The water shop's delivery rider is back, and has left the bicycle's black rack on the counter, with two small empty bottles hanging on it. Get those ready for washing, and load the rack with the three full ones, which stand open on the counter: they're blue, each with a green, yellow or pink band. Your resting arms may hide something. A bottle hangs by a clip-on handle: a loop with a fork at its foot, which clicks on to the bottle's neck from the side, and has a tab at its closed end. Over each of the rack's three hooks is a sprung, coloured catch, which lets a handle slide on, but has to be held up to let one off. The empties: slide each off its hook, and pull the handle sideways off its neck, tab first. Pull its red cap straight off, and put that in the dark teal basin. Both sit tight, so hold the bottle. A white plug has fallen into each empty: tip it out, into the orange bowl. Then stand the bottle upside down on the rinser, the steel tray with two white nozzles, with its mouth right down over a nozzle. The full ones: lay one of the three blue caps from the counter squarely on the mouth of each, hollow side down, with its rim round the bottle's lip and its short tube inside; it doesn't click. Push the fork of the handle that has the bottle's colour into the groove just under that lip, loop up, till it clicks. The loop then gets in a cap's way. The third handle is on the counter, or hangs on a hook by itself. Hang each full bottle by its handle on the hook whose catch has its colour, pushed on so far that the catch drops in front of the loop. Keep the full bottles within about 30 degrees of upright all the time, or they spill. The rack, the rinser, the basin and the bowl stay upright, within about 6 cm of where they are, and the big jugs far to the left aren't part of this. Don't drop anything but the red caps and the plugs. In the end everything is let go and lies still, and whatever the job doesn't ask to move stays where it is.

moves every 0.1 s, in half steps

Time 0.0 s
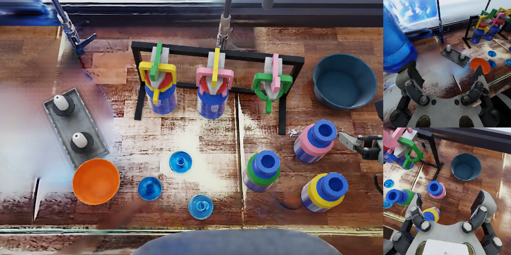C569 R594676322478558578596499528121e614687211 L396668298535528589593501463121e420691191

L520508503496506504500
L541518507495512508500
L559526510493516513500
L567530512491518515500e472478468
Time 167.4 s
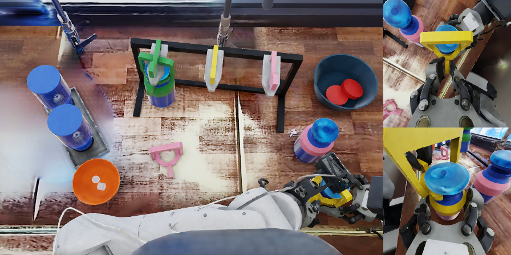C569 R577706295408517535536500593083e640646210 L569695287558575532550498413010e458675258

L511498509
L513498509
L513498509e505482514
L513498507e503480518
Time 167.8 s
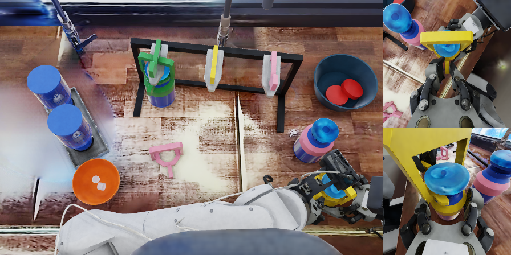C569 R577706295408517535536500593083e640646210 L571695288558575532550498414010e460673259

L511498509
L511498507
L511498507
L513498509
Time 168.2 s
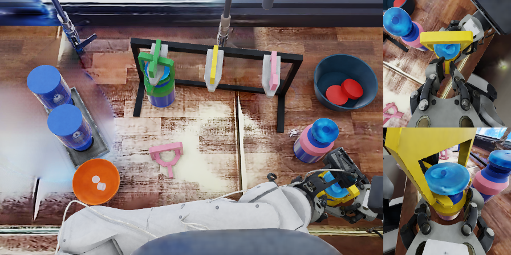C569 R578706296408517536537499593083e640646210 L573695289558575532550498413010e461671261

R496500496 L500500500
R494500494 L500500500500500500490
R492500495
R494498496
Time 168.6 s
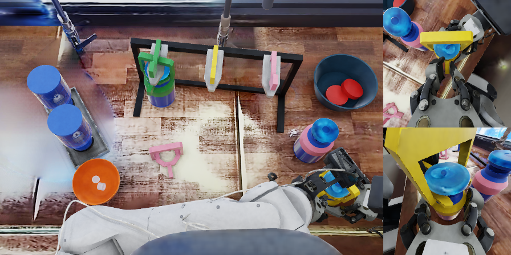C569 R578706296408517536537499593083e640646210 L573695289557575532550498413010e461671261

R494498496
R494500496
R494500496 L502500502502500498514
R494498496 L502500502502500496514
R494498496 L502500502509500485512
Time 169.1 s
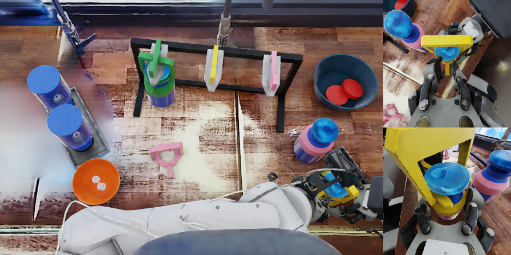C569 R578706295408517536536499593083e640646210 L574694290560573533550498413021e460672260

R496500498 L500504500514500477500
L496512496514502475500
L496512496514502475500
L496510498516500473500
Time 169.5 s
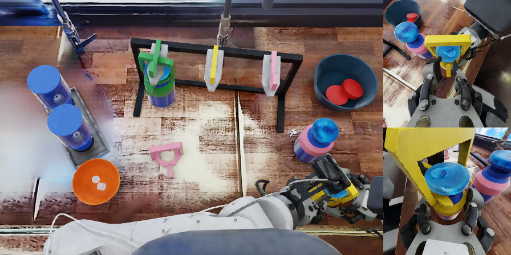C569 R578706295408517536536499593083e640646210 L574694291573555541550499413023e452679255

L498512494516502473500
L496514494511502481500
L496512496507500487500
L500504496504500494477
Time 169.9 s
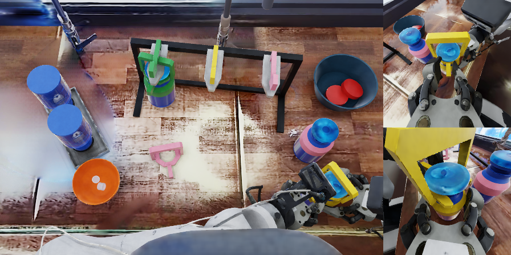C569 R577706295408517536536499593083e640646210 L574695290579542544549500413018e446683250

L500506496500500500477
L500502498500500500487
L500502498500500500490
L500502498500500500490
L498502498500500500490
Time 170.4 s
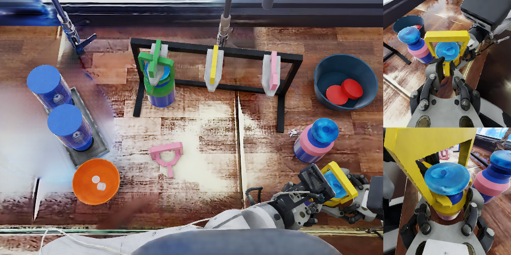C569 R577706295408517536536499593083e640646210 L574695290579541544549500413010e446684249

R500500500500500500532
R500500500500500500532
R502498502500500498524
R502498502500500498506
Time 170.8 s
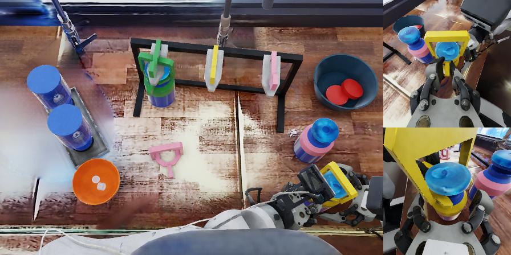C569 R577706295408517535536500593113e640646210 L574695290579541545549500413010e446684249

hold
R504498502
R504498502
R506498502 L500500500
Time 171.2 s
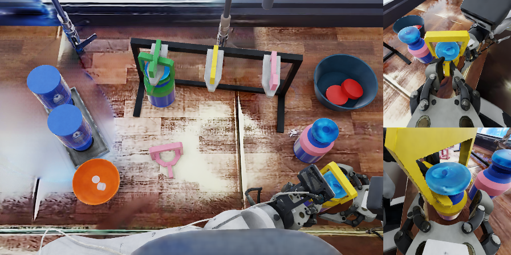C569 R577706295408518535536500593113e640645210 L574695290579541545549500413010e446684249

R508498499 L500498500
R535494490 L496480504
R563490480 L490464507
R571494477 L489454509
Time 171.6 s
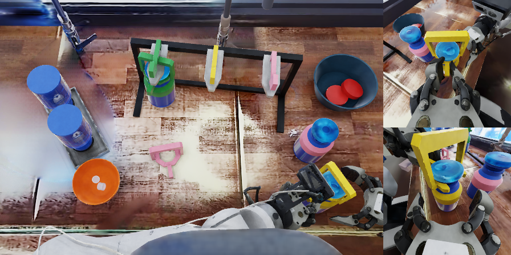C569 R584704292408516535535500594113e640642210 L572694290579544544549499413010e445683250

R557498480 L470454526502494496490
R545500483 L450460537504490496490
R533500488 L452470537504490498490
R520502495 L452476535504492498490
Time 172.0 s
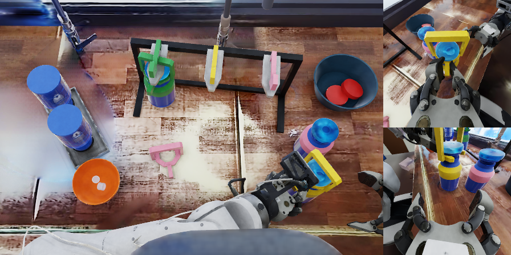C569 R591703290408517535535500593113e641639209 L563690295576543548554500416010e439682250

R508502497 L446478538502492496490
R504502500 L437482546502488496490
L458482533504492496490e473506486
L458482531504492496490e475506484
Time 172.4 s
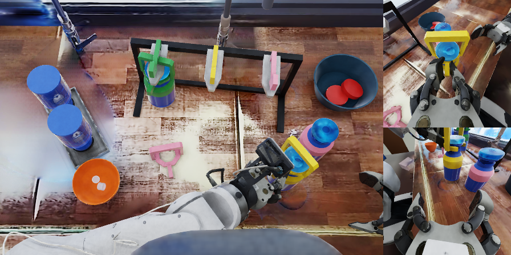C569 R592703289408517535535500593113e641639209 L553689302573543553559500419010e432682248

L448482534502492496490
L435484544502488498490
L458482531504492498490
L458480531504490496490
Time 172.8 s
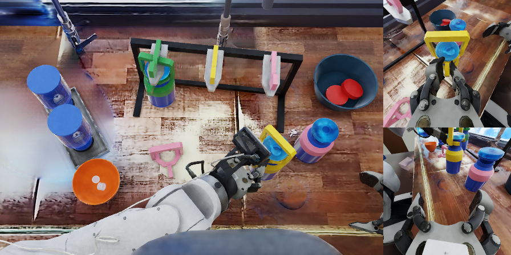C569 R592703290408518535536500593113e641639209 L542689308570543557564500423010e425681246

L448480536504488496490
L441482542504484496490
L443482540504482496490e478504477
L440482538504478496490
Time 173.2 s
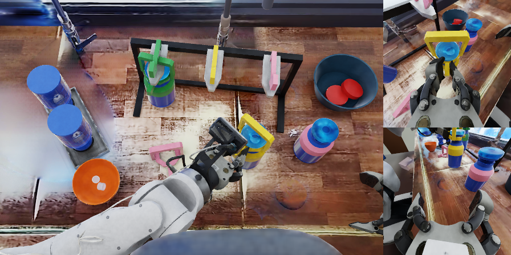C569 R592703290408518535536500593113e641639209 L531689315563543565572499431010e420681243

L454484529504482498490
L458484525504480498490
L452482529506474496490
L448484532506466498490
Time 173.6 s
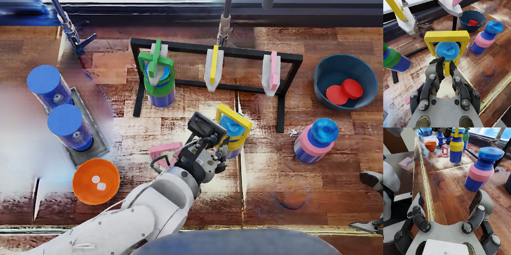C569 R592703289408518535536500593113e641639209 L522689320553542574581500442010e418682240

L454486525504464498490
L469484514504466496490
L475484512506466496490e543528485
L490484507506480498490e541530477
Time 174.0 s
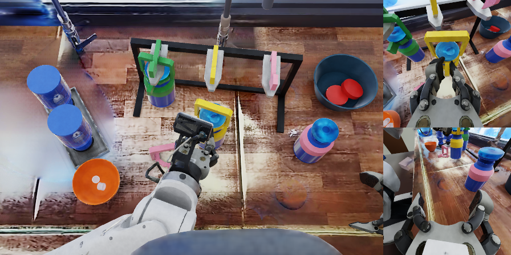C569 R592703290408518535536500593113e641639209 L513688324532540586594501465010e422685238

L495490514502488496490
L492490525502488498490
L492486527504488498490e535518488
L497482522506492498490e537522480
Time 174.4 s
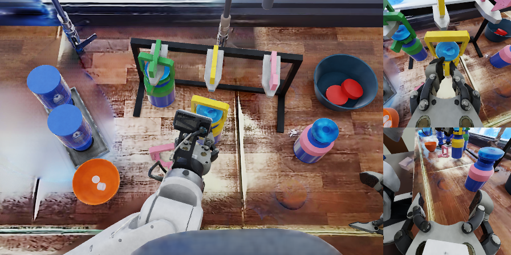C569 R592703290408518535536500593113e641639209 L511689327525540588596500473010e428688236

L497488516504494498490
L497490516
L501486518
L501484520e525512488
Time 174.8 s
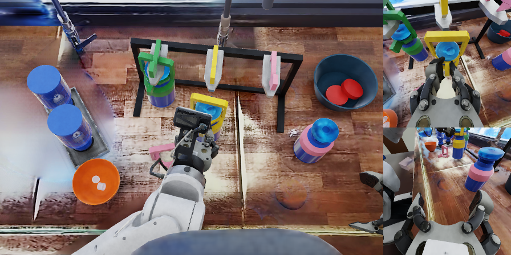C569 R592703290408518535536500593113e641639209 L511690329523540588597501474010e432690235

L501484518e527514484
L499486510
L498486506
L498484506
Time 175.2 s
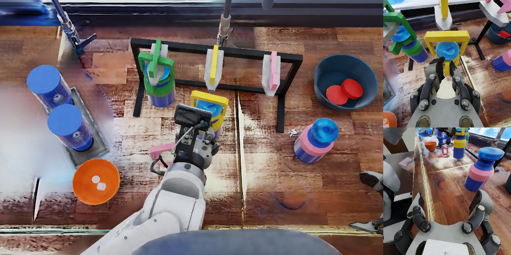C569 R592703290408518535536500593113e641639209 L511689330523540589597500475010e434691233

L500484506
L500484506
L500484506
L500484506
L500484506
L498486504
L498492502
L500494502
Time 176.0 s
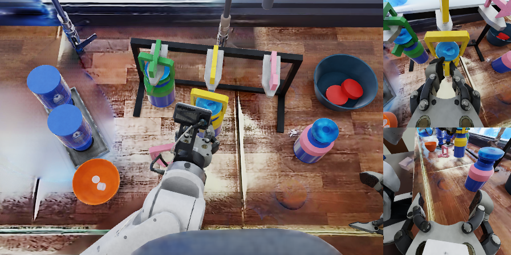C569 R592703290408518535536500593113e641639209 L511688331523539589597500475010e435691233

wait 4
L500498502
L500498504498500500490
L501498510
L501496516496500500490
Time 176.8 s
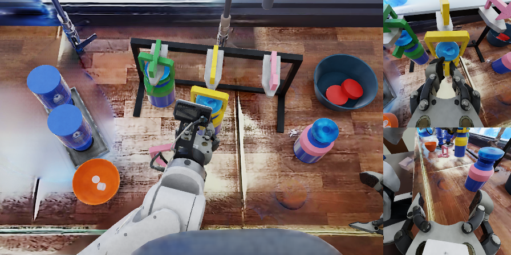C569 R592703290408518535536500593113e641639209 L511687332523539589597500475010e435691234

L501498516
L501498516e516504499
L501502514e516504495
L501502512
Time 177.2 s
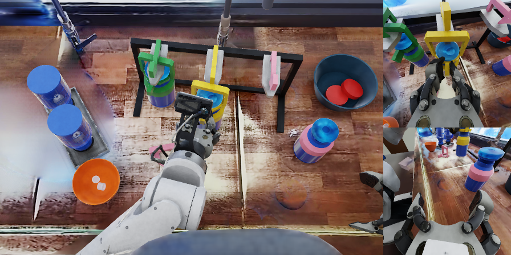C569 R592703290408518535536500593113e641639209 L512687335523540588597500475010e438691235

L501504512
L503500512
L501500508
hold
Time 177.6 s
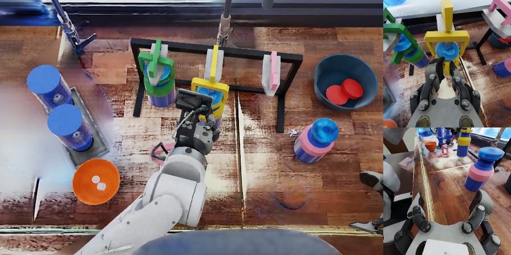C569 R592703290408518535536500593113e641639209 L512687337523541588597500475010e439691236

hold
hold
L503498516
L504500530
L505500542
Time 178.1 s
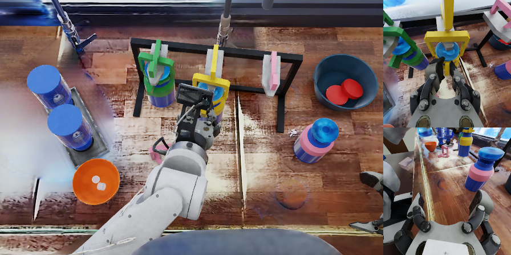C569 R592703290408518535536500593113e641639209 L512688341523541588597500475010e440690238

L505502548
L503500544
L503500538
L502502526
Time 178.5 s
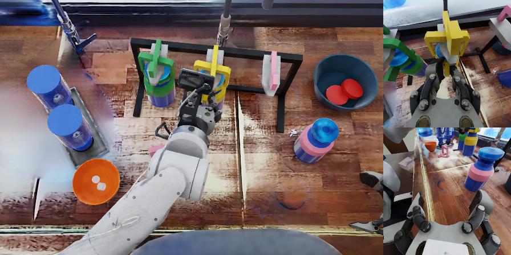C569 R592703290408518535536500593113e641639209 L513688349523541588597500475010e443688241

L503506516
L503504508
L502502504
L500500502502500500535
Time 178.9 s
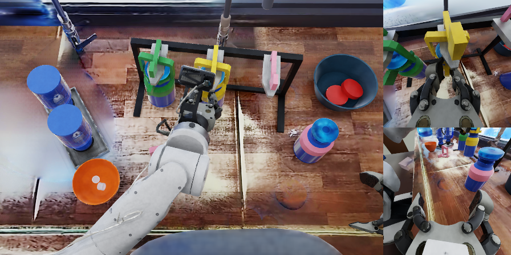C569 R592703290408518535536500593113e641639209 L513689350523541588597500475010e444688242

L500500500502500500535
L500502498500500500528
L500514496496502500510
L500514496
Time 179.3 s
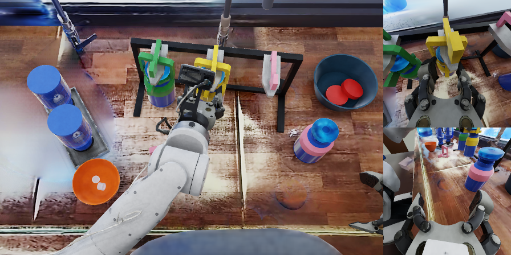C569 R592703290408518535536500593113e641639209 L514687351524538589597500474044e444688242

L498516496
L498516496
L498516494
L497514488
L497512484
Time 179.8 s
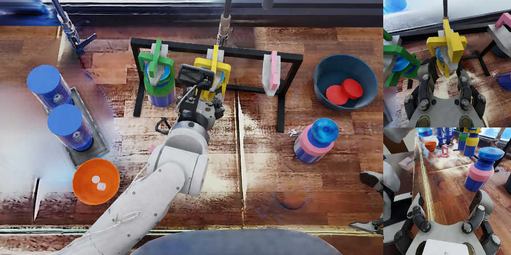C569 R592703290408518535536500593113e641639209 L513686350524538589597499474044e443688242

L487508459
L480506435494498502500
L479506431494500502500
L479520433494502502500
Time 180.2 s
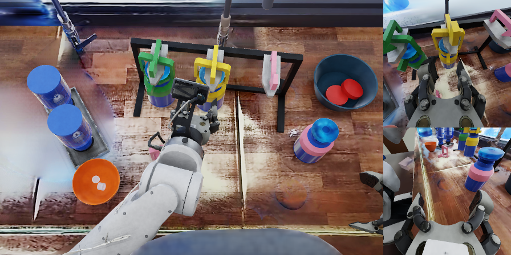C569 R592703290408518535536500593113e641639209 L510684341523539589597500475044e439690238

L471534432494500502500e470520442
L471544432492500503500e472520438
R497500510 L470548434492500501500
R493498520500502502500 L466550438492498501500
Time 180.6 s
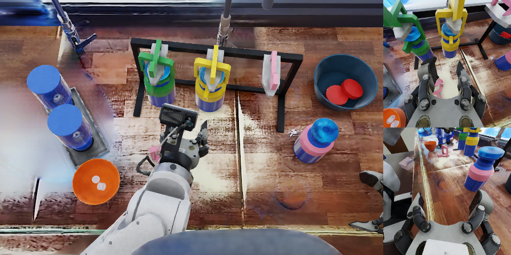C569 R592703290408518535536500593113e641639209 L504689328523540589597499475044e432693226

R490496529 L466554436492498503500
R493496518 L481540457492500503500
R488494537502504502500 L481544455490500503500
R484494557502508502500 L474546446490498503500
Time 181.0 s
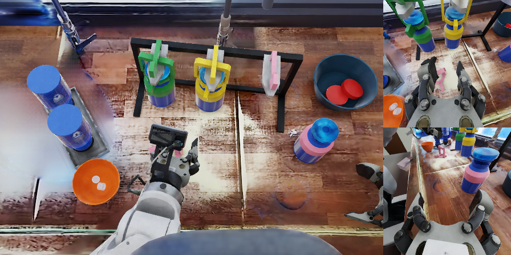C569 R591704295409518537537500593113e640643210 L500693321522542588597499476044e427693219

R478490564504508504500 L472552440490498503500
R482492561504510504500 L474552440486498503500
R486494557502512504500 L474552444482498503500e486498443
R489494545502510504500 L481544453486498503500e497500450
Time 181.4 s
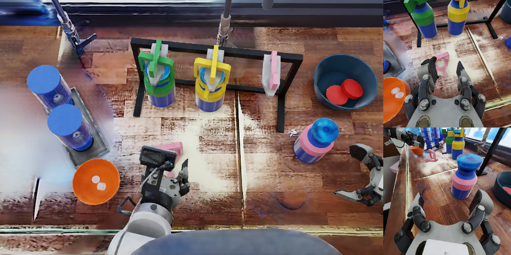C569 R588703308412516544545500590113e638650213 L494701310519548586598500478044e422693209

R494496536504510504500 L483540463484494501495
R498500530504514504500e499500510 L486538467480494503495
R500502526502514504500e501494508 L488532471482496503500
R497502514500506500500 L493524478488498501500
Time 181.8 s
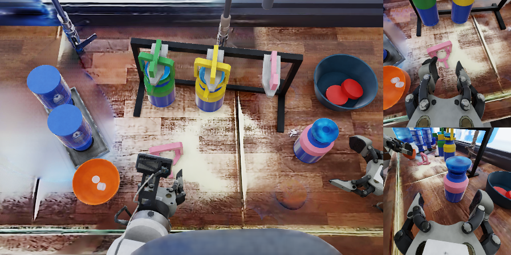C569 R588703313415513552552499585113e638651214 L491705305516555582598499481040e422693205

R501500512500510502500 L495526480484496503500e517506487
R503502510502512504500 L493528482480494503500e526510492
R502510500500510502500 L497524484482496501500
R502508502500510502500 L497522486484496503500
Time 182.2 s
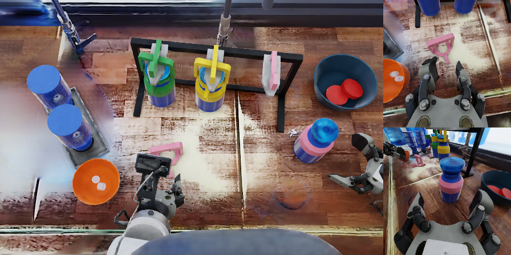C569 R589703316420511559559498581113e638650213 L490708303512563576599499485040e426694205

R502506502500510502500 L497520488486496503500
R504508500500510502500 L501520488484496503500
R504510498500512504500 L499524488482496503500e534510502
R502508498498508502500 L501516492488498501500e528508496
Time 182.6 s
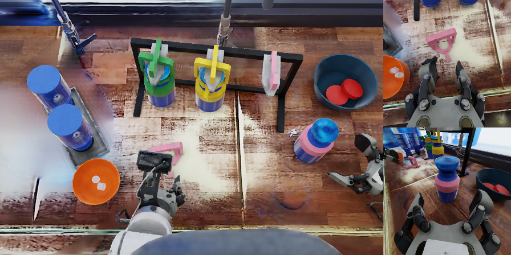C569 R590704317425509565565499576113e639649212 L489710302509569572599500488040e429696207

R498506494 L499516492492498501500
L499514490
L501514490
L503512492
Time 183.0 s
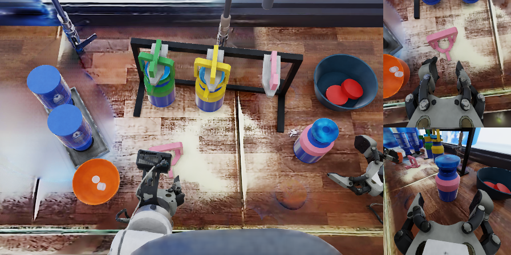C569 R590704316425509566566499575113e639649212 L489710302508570571599500489040e431696206

L503512492
L501512492
L501514490
L501514490
L501512490
L501512490
L501514490
L501514490
L501514490
L501512490
L501512490
L502510494
L502510494
L502510494
L502508494
L502508494
L500506494
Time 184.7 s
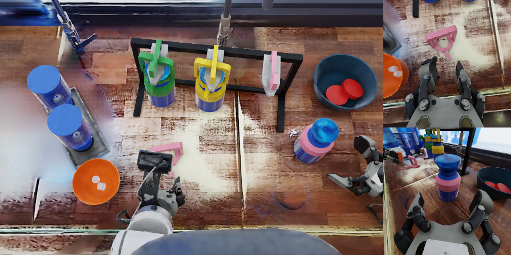C569 R590704316425509565566499575113e639650212 L489711302508571570599500488040e431696206

L500506496
L500506496
L502506496
R479502517 L503522510
R460504535 L503538522
R445498550 L502546532
R441496554 L502546536
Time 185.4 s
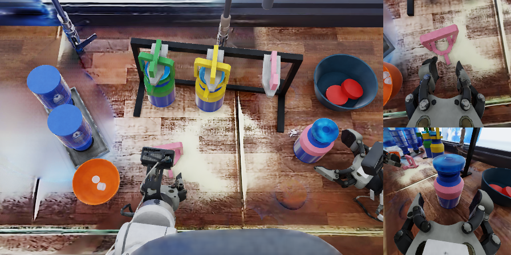C569 R582706322425511565566500576113e637655215 L490718307509571570599500488040e432696207

R460494539 L502532524
R476492526 L501522516
R484496523 L503518514
R489496517502500502460 L501516512
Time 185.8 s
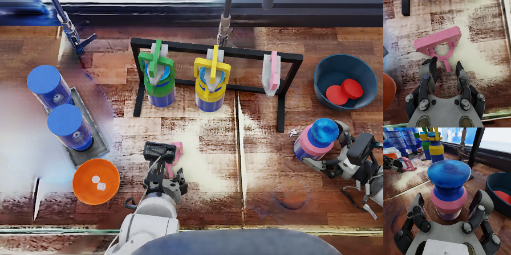C569 R577707326425510565566500576113e635659217 L490721310508571570599500488040e433696209

R497494508502500502460 L500512506e512502499
R502496504502500500472 L500506502498500500460e510502495
R500496504502500500491 L500506498496498498460
R500496504502500500492 L498506498498500500472
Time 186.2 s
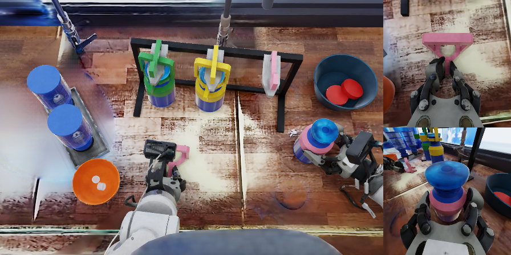C569 R577706327425510565565500576082e634660218 L491722311509571570599499489010e435697209

R500496504502500500492 L500506496498500500490
R500496502 L500504496498500500490
R500496502 L500504496498500500490
R500496504 L500506496
R500496504 L500506496
R500496504 L500504496
R500496504 L500504496
R500496502 L508478497498502500490
R502496502 L516452497498506500490
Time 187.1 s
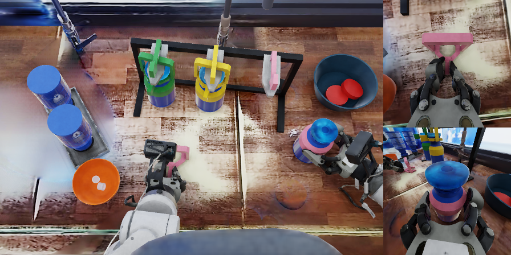C569 R577706327425510565565499576082e634660218 L491720311509572569599500488010e435697210

R502496502 L544446503502516500490
R502496502 L562460504502522500490
R502496502 L568472501498524498490
R502496502 L568472501498524498490
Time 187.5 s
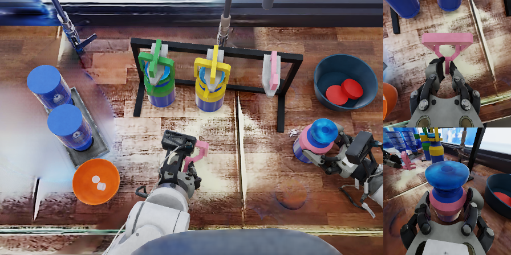C569 R577706327425510565565499576082e634660218 L503712312519572567596499473010e438696217

R502496502 L568472501500524500490
R502496502 L570474501500524500490e534498532
L570474501500524500490e536496532
L572474501498524500490
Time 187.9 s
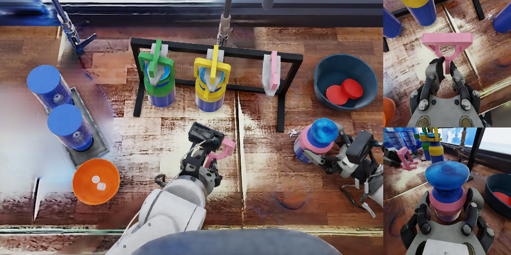C569 R577706327425510565565499576082e634660218 L516706312530572563590499457010e444695224

L570474501500524500490
L570472501500524500490
L570474501500526500490
L570474501500524500490
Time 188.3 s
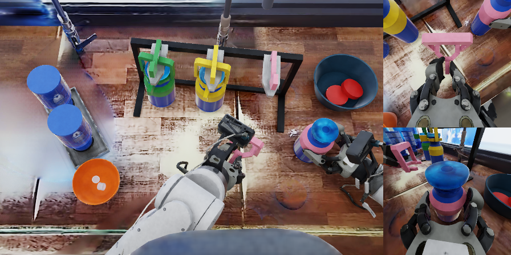C569 R577706327425509565565499576082e634660218 L531701313541571557581499442010e450693232

L568476501500526500490
L572474499498530500490
L550480503500522500490
L546482503500524500490e507476542
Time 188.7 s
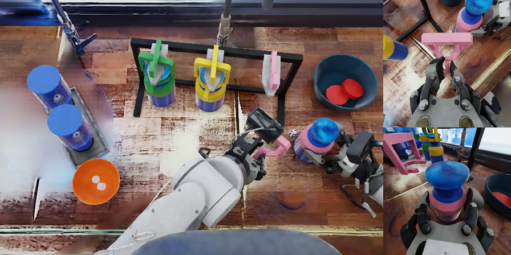C569 R577706327425509565566499576082e634660218 L542696313550571549571499430010e456690239

L550488499498530500490e503472548
L532490502500520502490
L524494502500522502490
L532498496500532502490
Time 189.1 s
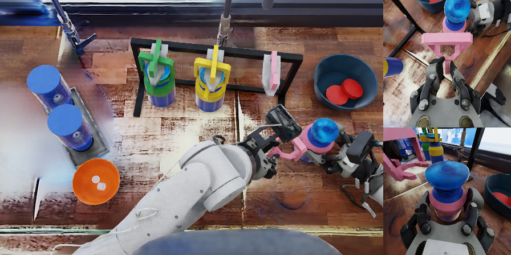C569 R577706327425509565566499576082e634660218 L551695312559572537554499416010e456685247

L530496506500524500490
L525500508500514500490e496476532
L520500507500510500490e494476530
L513504507500508502490
